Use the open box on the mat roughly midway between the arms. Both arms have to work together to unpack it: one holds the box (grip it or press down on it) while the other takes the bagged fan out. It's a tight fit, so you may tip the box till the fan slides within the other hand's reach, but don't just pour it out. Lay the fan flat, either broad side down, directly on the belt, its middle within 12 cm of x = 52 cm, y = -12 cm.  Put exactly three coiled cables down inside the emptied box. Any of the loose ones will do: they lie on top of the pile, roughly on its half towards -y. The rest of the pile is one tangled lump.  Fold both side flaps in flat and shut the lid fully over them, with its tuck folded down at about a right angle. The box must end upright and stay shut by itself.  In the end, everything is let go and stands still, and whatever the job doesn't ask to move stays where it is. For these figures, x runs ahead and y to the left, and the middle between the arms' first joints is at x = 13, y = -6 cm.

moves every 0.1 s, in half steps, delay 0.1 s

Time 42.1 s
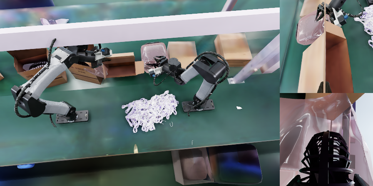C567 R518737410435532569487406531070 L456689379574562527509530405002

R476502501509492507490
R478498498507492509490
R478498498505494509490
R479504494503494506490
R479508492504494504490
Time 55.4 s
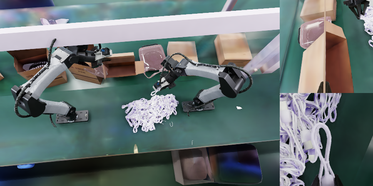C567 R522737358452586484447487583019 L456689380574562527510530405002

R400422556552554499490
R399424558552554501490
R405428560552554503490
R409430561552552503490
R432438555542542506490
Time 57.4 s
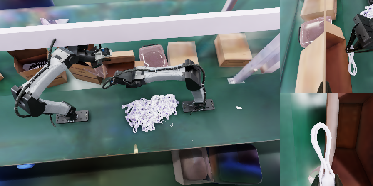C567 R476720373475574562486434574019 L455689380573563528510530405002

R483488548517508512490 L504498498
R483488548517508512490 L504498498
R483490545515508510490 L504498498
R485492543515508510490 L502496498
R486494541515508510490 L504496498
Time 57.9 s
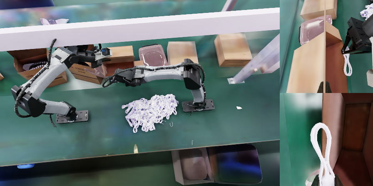C567 R475722377475574563487433573019 L455690380573563528510530405002

R486492539515508510490 L504496498
R488490535513508507490 L504496498
R489486531513506507490 L504494500
R489484529513506507490 L504494500
R489484527513506507490 L504494500
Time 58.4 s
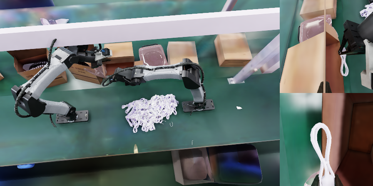C567 R475723379475573563488433573019 L455690380572563527510530405002

R489484527513506507490 L504494500
R491484525511506507490 L504494500
R494484519509506507490 L502494502
R497488512508504505490 L502496502
R500492504 L500496502
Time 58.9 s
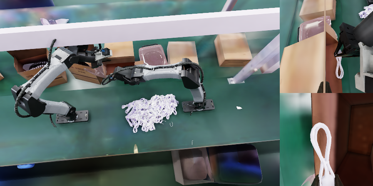C567 R473721382474569568492428569019 L456689379574562526509529405002

L498498504
R501500494 L496500504
R501502492 L495500506
R501502492 L495502506
R501502494 L495502506
R502502496 L498500504
R502502496 L498500504
R502502496 L496500504
R502502496 L496500504
R502502496 L496500504
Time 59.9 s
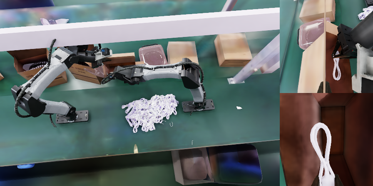C567 R473721383474568569493427568019 L456689379574562526509530405002

R502502496 L498502502
hold
hold
hold
hold
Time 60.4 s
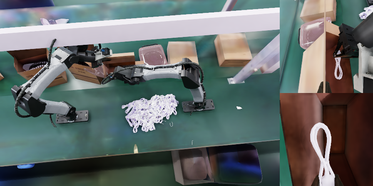C567 R474722382475568568492428569019 L456689380574562527509530405002

hold
R500498500500500500515
R500496502500500500515
R500496502500500500513
hold
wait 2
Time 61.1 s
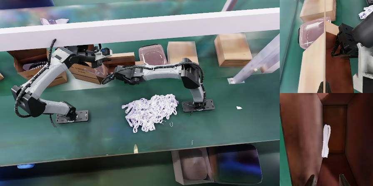C567 R474722382475568568492428569033 L456689379574562527509530405002

R505472474
R509446449
R521434430496496498500
R532430421492492497500
R540440440492494497500
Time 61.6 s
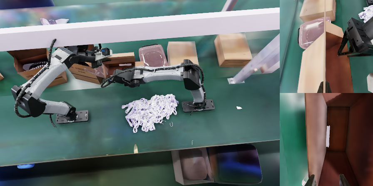C567 R475716373474571566487430570033 L456689379574562526509530405002

R553468451483488490500
R559492454478480484500
R569514451470472475500
R574528449469466471500
R572534447467462468500
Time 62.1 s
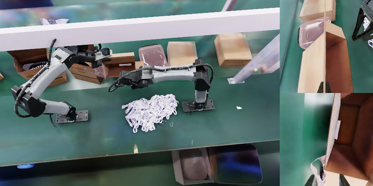C567 R486713364475581553472441576033 L456689379574562527509530405002

R572536447467460468500
R572536447465460468500
R572534449465460470500
R574534449465460470500
R576534448465460468500
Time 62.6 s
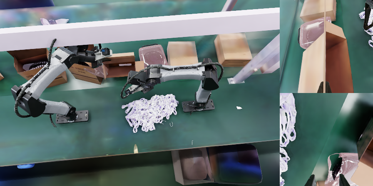C567 R499720355481594530445465576033 L456689379574562527509530405002

R572530449467462470500
R565528455469466473500
R558524460472470477500
R541516472480478484500
R537512476483482486500
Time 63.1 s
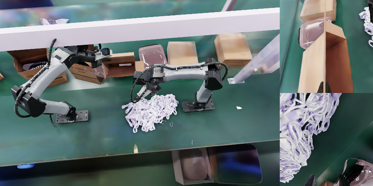C567 R510724348492599512428486568033 L456689379574562527509530405002

R532510479485484488500
R534510479487486489500
R532508481487488489500
R530506483487488489500
R530506485489490489500
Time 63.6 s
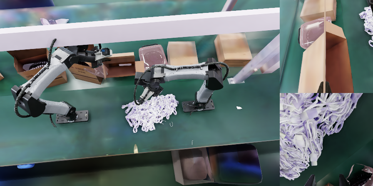C567 R513726346496600506423493563033 L456689380574562527509530405002

R532508485489490489500
R530510485489492491500
R525506489491494493500
R519502492492496495500
R515500493494496495500
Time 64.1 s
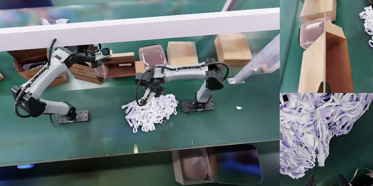C567 R515727344499600503420497560033 L456689380574562527509530405002

R515500493494498495500
R515500493494498495500
R515500495496498496500
R513500495
R508500497
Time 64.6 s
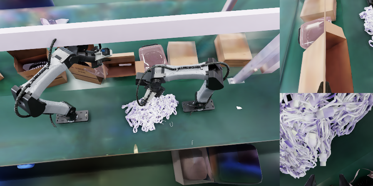C567 R516727344500600501419499559033 L456689380574562527509530405002

R506500499
R502502498
hold
hold
hold
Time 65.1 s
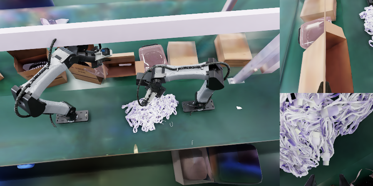C567 R517727344501600501419500559033 L456689380574562527509530405002

hold
R500524504
R499546506
R497544506
R487542507
R481538506501500508500
R483538506
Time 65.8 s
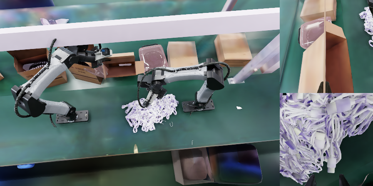C567 R519734344503600500419502559033 L456689380574562527509530405002

R483534506
R481530506
R483530504
R488524503
R488526503
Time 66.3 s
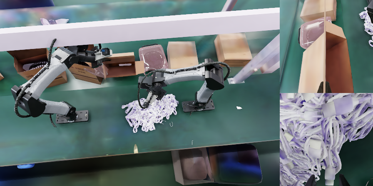C567 R519738344501600501419501559033 L456689380574562527509530405002

R490526503
R490530503
R492530503
R490524503
R492518501
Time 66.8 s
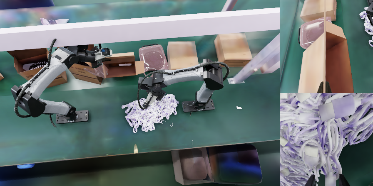C567 R519741344500600501419500559033 L456689380574562527510530405002

R494516501
R494514501
R494514501
R496514502
R496512502
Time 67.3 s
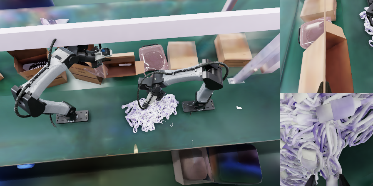C567 R518742344501600501419500559033 L456689380574562527510530405002

R498506502
R498506502
R498504502
R498504502
R498502502
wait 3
R496502502500500500467
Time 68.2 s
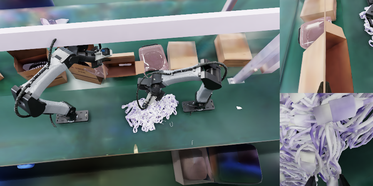C567 R518743344501600500419501559033 L456689380574562527510530405002

R494502503500500500467
R496500500498500500481
R498500498498500498482
R498500498498500498482
hold
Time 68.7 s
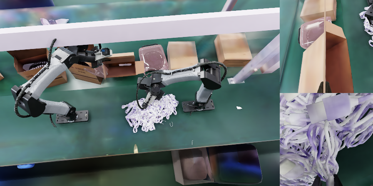C567 R518743345501600501419500559018 L456689380574562527510530405002

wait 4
R498500496
R498500496
R498500496
R498500496
R498500496
R498500496
R498500496
R500488498
R504474500
R504452504
R503432506
R503416508500504502486
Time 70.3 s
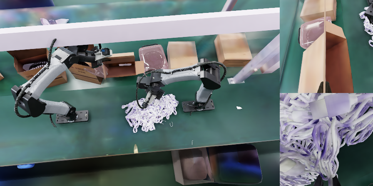C567 R517740346501600501419501558014 L456689380574562527510530405002

R507406507500502502487
R516424502498500500487
R518444498498500500487
R521462494
R517470494
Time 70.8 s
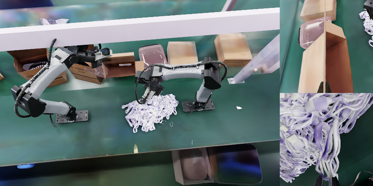C567 R516732348502600501420501559013 L456689380574562527509530405002

R511470493
R509470495
R507472495
R502480496
R502492498
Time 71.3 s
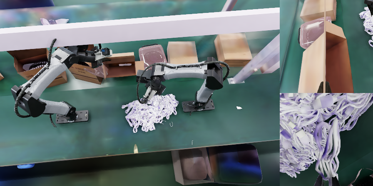C567 R517728347500600500420500559013 L456689379574562527509530405002

hold
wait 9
R477492512511510507490
R458482522521520512490
R440474534528532519490
R431472541534538522490
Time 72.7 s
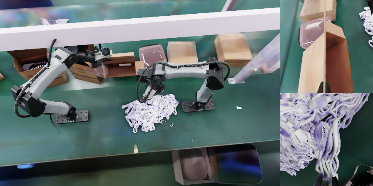C567 R514725349496600506423494563013 L456689379574562527509530405002

R431474545536542522490
R431474547538544522490
R429472549538544524490
R430470551538544524490
R430468551539546526490
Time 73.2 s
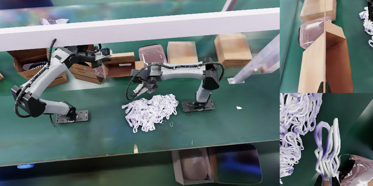C567 R502720355488596526440472575013 L456689379574562527509530405002

R428466551539546526490
R430466551541546528490
R430464553541546528490
R432464553541546528490
R432462553541546528490
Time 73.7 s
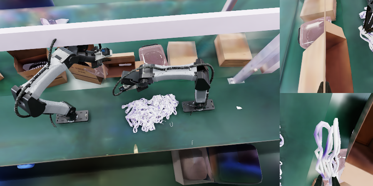C567 R488715362483586548464450578013 L456689379574562527509530405002

R435470560541546526490
R441480568542544524490
R456502572534536520490
R473516570527526513490
R481520564521518512490
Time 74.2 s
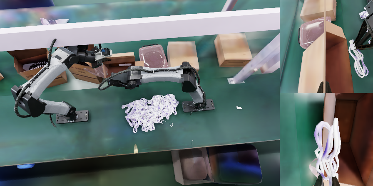C567 R477714370485575564485434573013 L456689379574562527509530405002

R484512553517514512490
R487518543513510507490
R486520535512506505490
R489524533512506503490
R492526533510506501490
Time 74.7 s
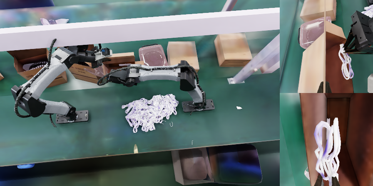C567 R476716376485573567491431572013 L456689379574562527509530405002

R493524531510506501490
R493522529510504501490
R493522529510504501490
R493522527510504501490
R494518523510504501490
